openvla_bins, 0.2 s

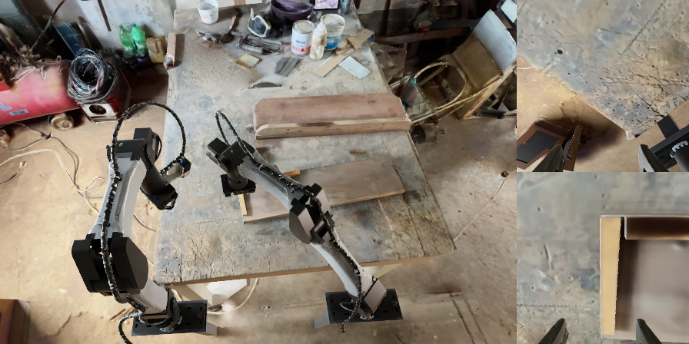R -64 69 998, -2 47 88, 98 -16 11, 53. L -272 80 869, 3 51 86, 73 58 -37, 57. Camera 975, -1 -50 -87

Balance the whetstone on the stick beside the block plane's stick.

144 117 105 128 133 137 149 155 107 153 135 144 133 187
